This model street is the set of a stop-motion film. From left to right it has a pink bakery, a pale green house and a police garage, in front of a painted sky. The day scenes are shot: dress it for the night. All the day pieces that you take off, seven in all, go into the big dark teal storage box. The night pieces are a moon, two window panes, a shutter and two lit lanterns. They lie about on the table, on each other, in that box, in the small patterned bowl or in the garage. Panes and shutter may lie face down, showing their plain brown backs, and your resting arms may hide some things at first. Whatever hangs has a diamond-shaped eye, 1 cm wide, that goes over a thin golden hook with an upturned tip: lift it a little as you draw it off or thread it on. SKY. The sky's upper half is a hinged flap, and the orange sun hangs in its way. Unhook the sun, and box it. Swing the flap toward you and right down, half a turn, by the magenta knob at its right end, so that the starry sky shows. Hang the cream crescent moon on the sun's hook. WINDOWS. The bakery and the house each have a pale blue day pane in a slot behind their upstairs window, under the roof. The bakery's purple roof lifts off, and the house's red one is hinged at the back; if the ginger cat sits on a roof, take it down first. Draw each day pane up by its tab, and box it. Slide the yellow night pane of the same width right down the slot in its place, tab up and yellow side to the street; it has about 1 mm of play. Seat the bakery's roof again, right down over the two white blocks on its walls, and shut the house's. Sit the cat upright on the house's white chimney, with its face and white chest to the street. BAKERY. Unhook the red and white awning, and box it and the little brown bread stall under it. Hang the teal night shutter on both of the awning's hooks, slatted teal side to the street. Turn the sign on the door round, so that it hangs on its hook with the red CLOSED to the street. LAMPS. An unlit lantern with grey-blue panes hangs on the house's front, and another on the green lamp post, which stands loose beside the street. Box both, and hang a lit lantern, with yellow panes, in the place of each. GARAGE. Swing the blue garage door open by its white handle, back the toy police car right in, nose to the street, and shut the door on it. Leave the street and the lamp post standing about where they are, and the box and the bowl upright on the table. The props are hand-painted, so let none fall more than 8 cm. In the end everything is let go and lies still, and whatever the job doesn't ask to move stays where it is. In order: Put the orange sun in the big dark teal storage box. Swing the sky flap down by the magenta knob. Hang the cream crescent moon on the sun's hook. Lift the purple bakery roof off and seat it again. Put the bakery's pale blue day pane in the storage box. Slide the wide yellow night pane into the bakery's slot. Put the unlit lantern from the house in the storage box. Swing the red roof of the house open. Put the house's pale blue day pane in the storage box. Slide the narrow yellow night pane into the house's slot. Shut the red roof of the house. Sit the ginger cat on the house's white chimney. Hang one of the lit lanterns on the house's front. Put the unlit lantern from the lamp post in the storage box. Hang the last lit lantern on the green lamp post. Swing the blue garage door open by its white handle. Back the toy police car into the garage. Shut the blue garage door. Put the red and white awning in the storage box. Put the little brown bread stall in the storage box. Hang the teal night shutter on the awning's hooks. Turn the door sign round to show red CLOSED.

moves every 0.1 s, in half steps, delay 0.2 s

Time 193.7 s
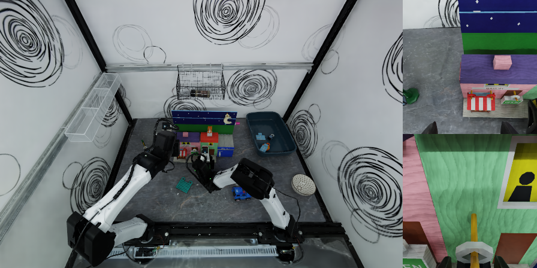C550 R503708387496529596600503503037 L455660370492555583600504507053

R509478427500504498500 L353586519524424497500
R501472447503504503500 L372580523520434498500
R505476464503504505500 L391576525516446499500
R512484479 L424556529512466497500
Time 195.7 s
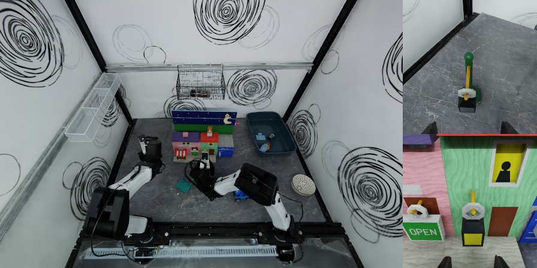C550 R503706376497529596600504502037 L422685376454550573585503552053

L484510532504514499500
L477516538504514499500
L477516538504512501500
L488502537506510501500
L488490539508506500500
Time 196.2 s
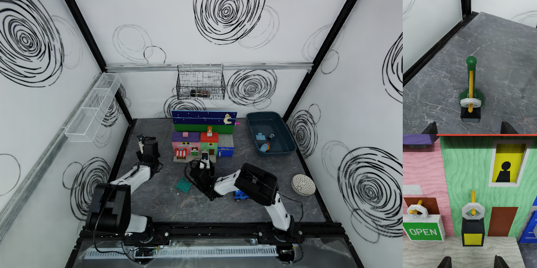C550 R503706376497529596600504502037 L418688380457550575587503549053

L489494535506504501500
L489500533506502499500
L489500527506502499500
L492500522504500499500
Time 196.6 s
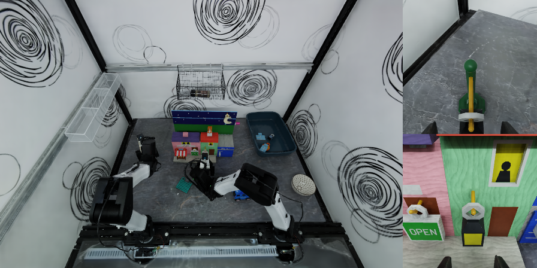C550 R503706376497529596600504502037 L416691382457551575588504547053

L496490519
L497484517506500499500
L497480515506500499500
L497478515508500500500
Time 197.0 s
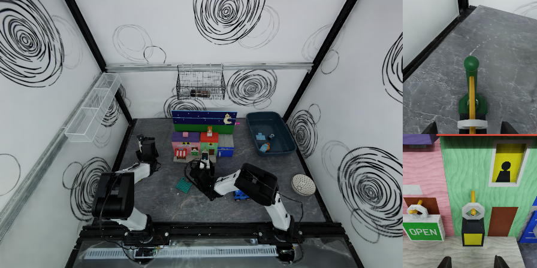C550 R503706376497529596600504502037 L416694383457552574588505547053

L497478515508500500500
L497480515508500498500
L497482513
L498488509
L501496504
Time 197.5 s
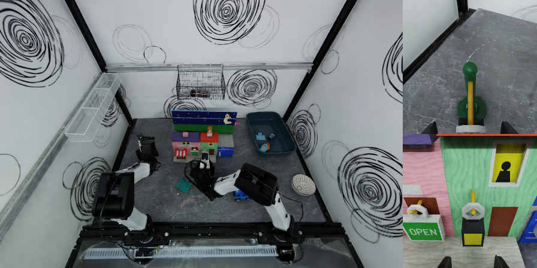C550 R503706376497529596600504502037 L415692385458550576588503547053

hold
L502502500500500500460
L502502500500500500460
L500502500500500500463
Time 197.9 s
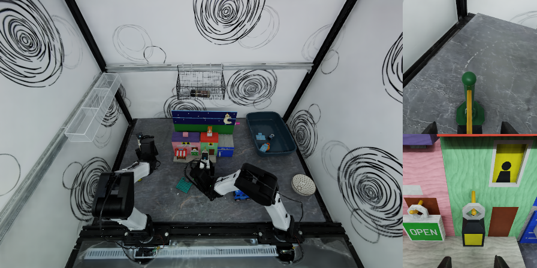C550 R503706376496529596600504503037 L415691385458549576588503547037

L502502500498500500480
L502502500498500500480
L502502500498500500480
L505496497
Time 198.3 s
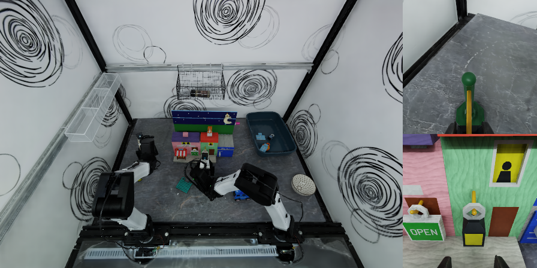C550 R503706376496529596600504503037 L415691385458549576588503547020

L509492492
L507492492
L504492491
L504492491
L504492491
L502492491
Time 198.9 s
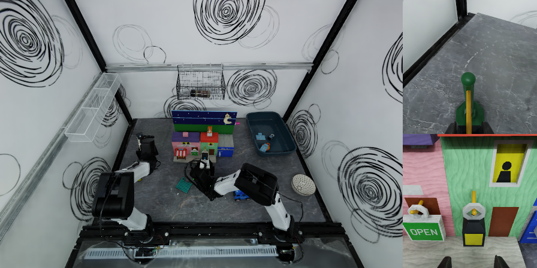C550 R503706376496529596600504503037 L415691385458550576588503547020

L502492491
L503492493
L501492496
L500494498
hold
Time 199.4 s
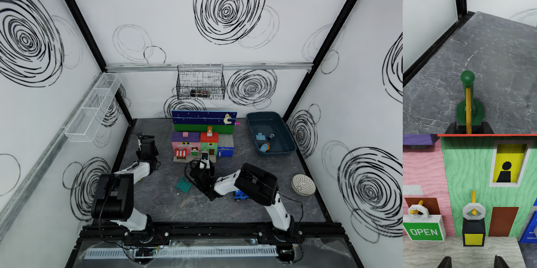C550 R503706376496529596600504503037 L416691384458550575588504547020

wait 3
L502496498
L503492493
L507498484498500500490
L509506476
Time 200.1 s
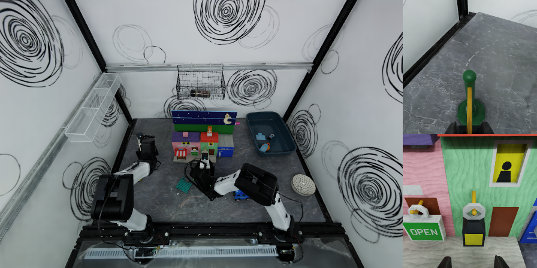C550 R503706376496529596600504503037 L416689384457550576588503548020

L509508478
L506506482498500500490
L504502489
L500508492
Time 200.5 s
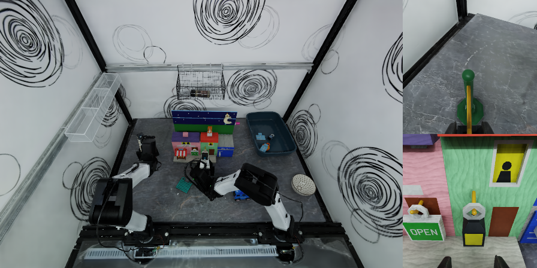C550 R503706376496529596600504503037 L418688382457549576588503547020

L500512492
L500514492
L500514492
L500514492
L498514492
L499508496
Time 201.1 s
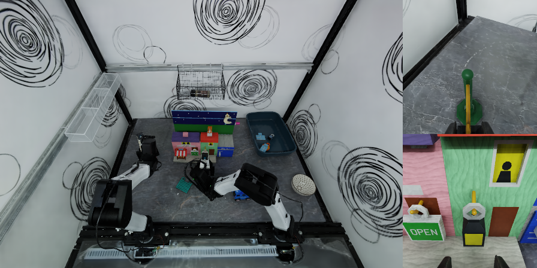C550 R503706376496529596600504503037 L418688381457549576588503547020

L500504498
hold
hold
R494488491495476503520 L513502483500500498490
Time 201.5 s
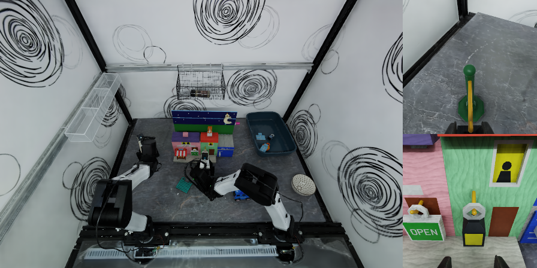C550 R503706376496529596600504503037 L418689381457550575588504547020

R488476480487452507520 L527504464
R505446448485420505511 L569500461502520481490
R515408429486400509500 L603496468505536468490
R534398411491392508500 L646486475508556449490
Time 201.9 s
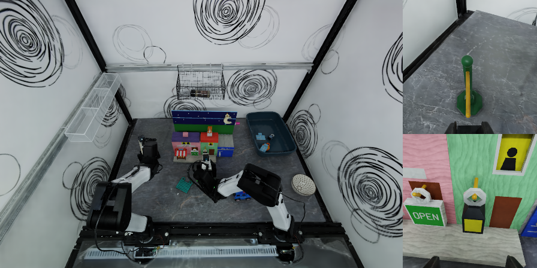C550 R505707371481537591598503519056 L422689377460550577589502545020

R538406400497388505500 L679482478507572437490
R537424404507400503500 L700468480510582430490
R536442408514412499500 L706454480513586426490
R521460428516432499500 L713448481508588425490
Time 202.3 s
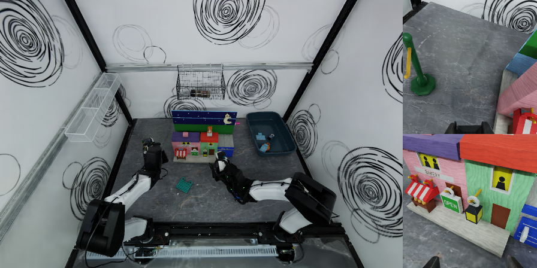C550 R517688359438534571577510563057 L448683373503548587595472512020

R515470446516448497500 L716440484508590421490
R483480477514464499500 L710444479499590420490
R460486503513476501500 L706450476493590422490
R459502509506486499500 L681450477489582431490
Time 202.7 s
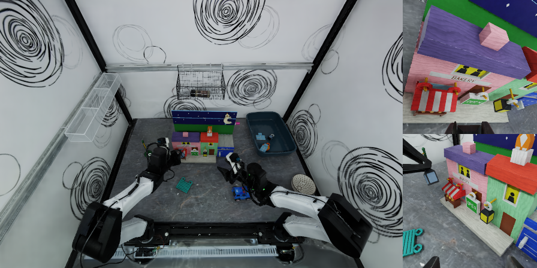C550 R521683353425529559562505578057 L477681371552540575577440478020

R470496513504492499500 L661452480489574439490
R479474507507494505500 L621466482488558455490
R483468508510496506500 L592482480487546466490
R485472505507496505500 L557486482491532477490
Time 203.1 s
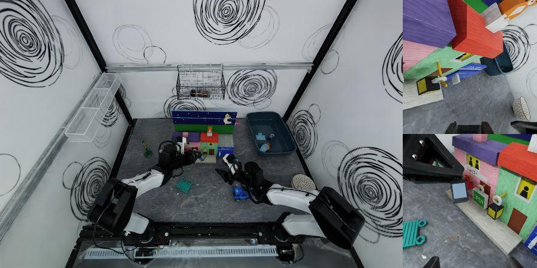C550 R518687353424533556561505579057 L499681369581529551550420467020

R485474505507496505500 L536486488495522485490
R485476505507496505500 L523480495500514490490
R485476505507496505500 L518480498503510493490
R486478503507496505500 L516482501505510495490
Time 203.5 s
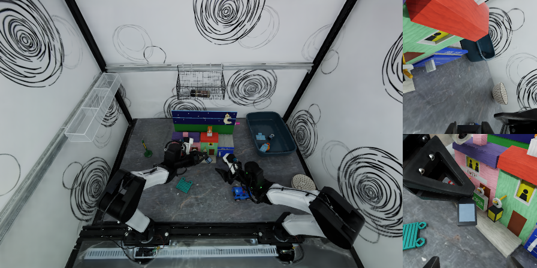C550 R518686354424532556560505580057 L503682367586527544542415468020

R492484502505496503500 L515484501505510495490
R496492499 L515484501505508495490
L513486501505506495490
L508494500
